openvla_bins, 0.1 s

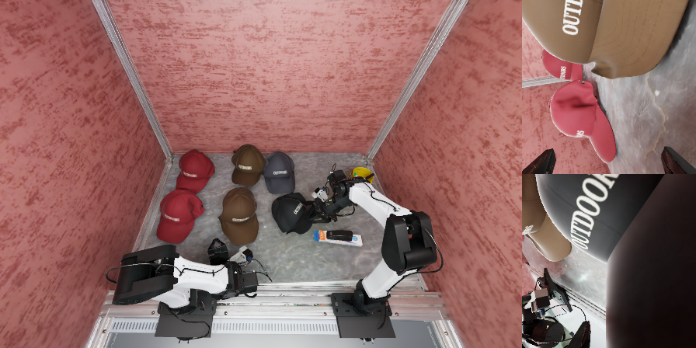R 196 181 841, -62 57 54, 78 47 40, 20. L -163 290 810, -30 -39 87, 13 89 44, 80. Camera 890, 1 -63 -77

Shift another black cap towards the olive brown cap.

128 128 128 129 128 128 23 128 128 128 128 128 128 228
